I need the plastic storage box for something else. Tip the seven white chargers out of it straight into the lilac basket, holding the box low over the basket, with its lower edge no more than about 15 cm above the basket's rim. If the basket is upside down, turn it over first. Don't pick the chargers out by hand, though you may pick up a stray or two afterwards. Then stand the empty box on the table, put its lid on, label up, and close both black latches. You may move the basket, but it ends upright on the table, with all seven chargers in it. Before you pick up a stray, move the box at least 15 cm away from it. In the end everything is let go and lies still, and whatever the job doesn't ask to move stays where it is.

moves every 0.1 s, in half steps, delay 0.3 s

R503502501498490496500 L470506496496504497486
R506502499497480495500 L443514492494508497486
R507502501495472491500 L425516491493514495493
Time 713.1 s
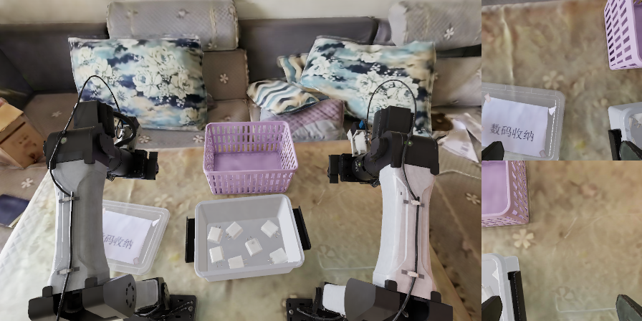C551 R576634344498589546600504497092 L439633346504587549600496498092

R506496503499474494500 L451506497497518495500
R497492506501472493500 L456502499503520496500
R490488507504470491500 L451500495508520498500
R486488508504466491500 L435506490506518499500
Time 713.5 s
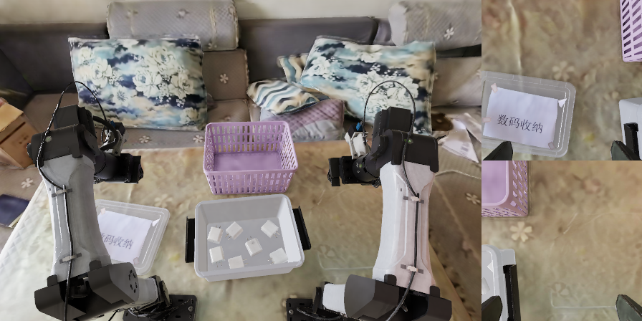C551 R577637344497591541600502504092 L428637344505590542600494501078

R488486507505472493500 L456506494506518499500
R475490509503470494500 L456512494505518497500
R466492509502468492500 L450514491505516497500
R459496509501466493500 L435524485504514498500
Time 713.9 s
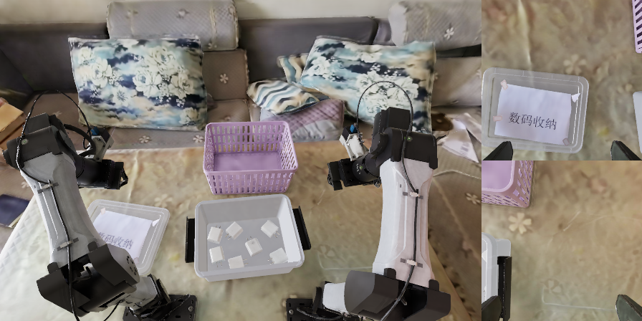C551 R577638344495592539599498517092 L418640342508591541600492497078

R472496506501474493500 L455518493504514498500
R469500506501474493460 L455518493504516498500
R460504506500472491460 L449522489505514497500
R453510505499468489482 L432528484503512496500
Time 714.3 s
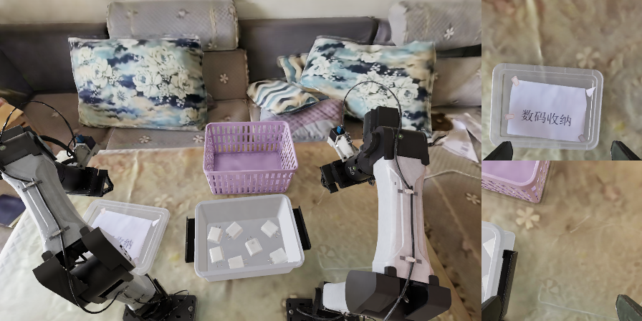C551 R572639345492593537595496530092 L409644339510591540599491494078

R465510503497476490500 L451518490504512498500
R466516505496476489500 L451516493504512500500
R457520505496474489500 L443512492508512502500
R447524506496470489500 L430516488507510501500
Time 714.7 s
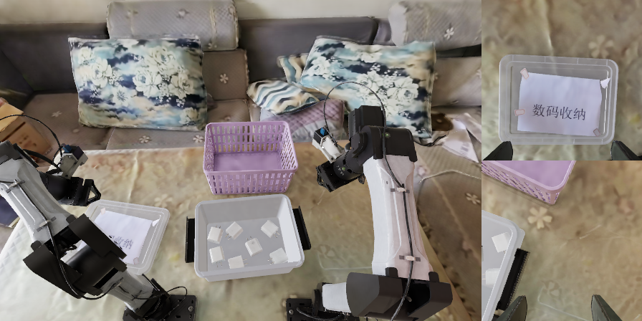C551 R564639345489593534589494546053 L398650335514592537599488491078

R461518508499478489500 L444512494507510501500
R455520509499476489500 L462504500508510502500
R443524508498472488500 L471496505509508504500
R438528507495470487500 L472492504509506504500
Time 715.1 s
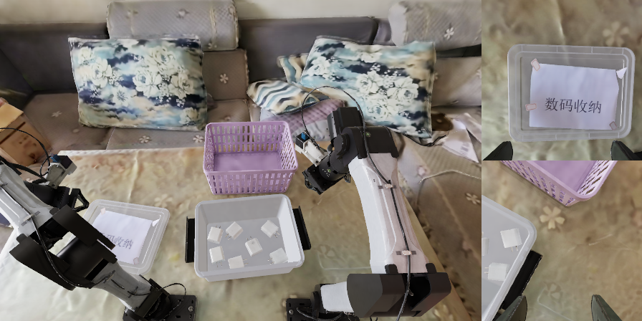C551 R556642346488595530581492559053 L388656331516592535598487489078

R436530508495470487500 L479492507508504502500
R432530510497470486500 L487490509508504502500
R434528509498470488500 L492486511508504502500
R434530509498470488500 L492484511508502502500
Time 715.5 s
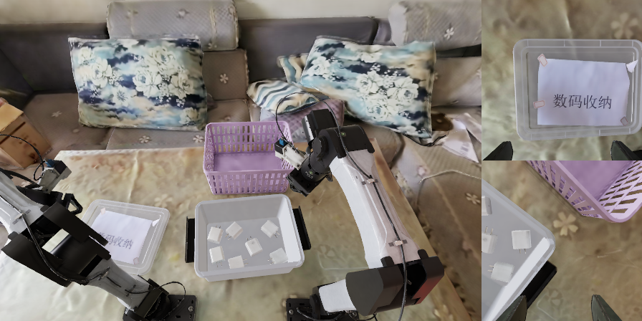C551 R545646347487596526570490571053 L384658330517592534598487486078

R432530510498468488500 L492484511508502502500
R435528510498470488500 L492486511508500502500
R432528514500468487500 L494486510507500501500
R428522519502464487500 L494486510507500501500
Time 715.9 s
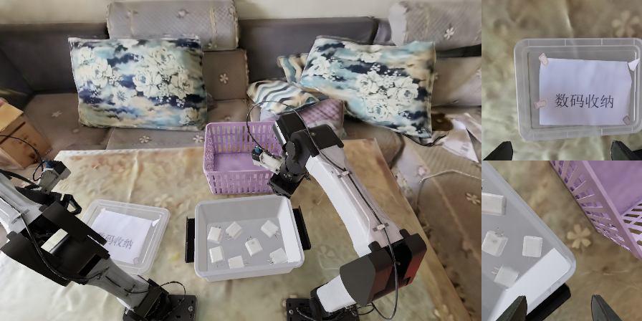C551 R533651347489597520556490582053 L383658330517592534598487485078

R437510518505468493500 L494486510507500501500
R438510520505466493500 L492486511508500502500
R443510520505464493500 L492486511508500502500
R446510518505466493500 L494486510507500501500
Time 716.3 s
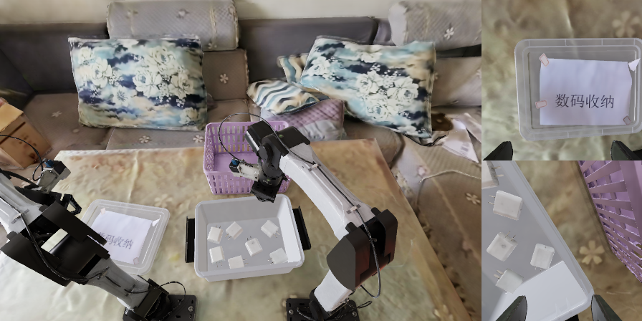C551 R522659347493599512539492592053 L383658330517592534598488485078

R454512516503468494500 L494486510507500501500
R459506518504470495500 L494486510507500501500
R464504517504470495500 L494488510507500501500
R470502516504474495500 L494488510507500501500
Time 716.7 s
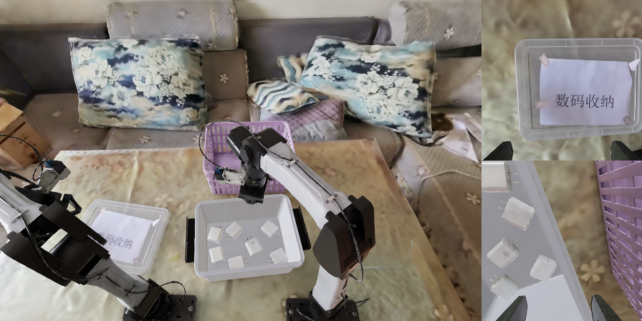C551 R513663348496600508523493597053 L383658330517592534598488485078

R478498514505480497500 L495490507507500501500
R484498513505482497500 L495490507507500501500
R486498512505480497500 L497490506507500501500
R483502511503476496500 L497490506
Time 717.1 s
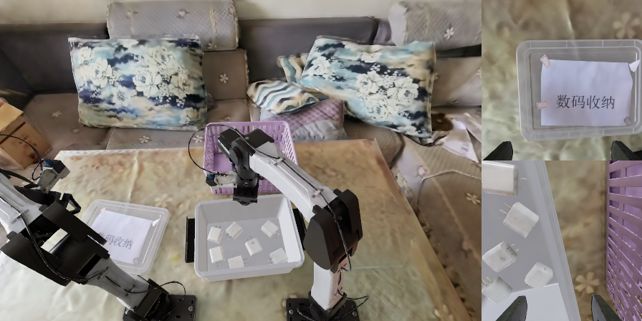C551 R508666349497600506510494599053 L383658330517592535598488484078

R482504512503474496500 L497492506
R482506512503476496500 L496492505
R485498510504482498500 L496492505
R488492511506488499500 L496492505
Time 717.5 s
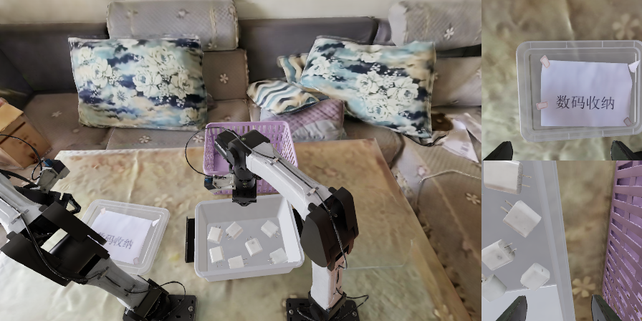C551 R507668349499600505501495600053 L383658330517592535598488485078

R491488512507492501500 L497492506
R491488512507494501500 L497492506
R490488510505496502500 L497492506
R490488510505496502500 L496492505
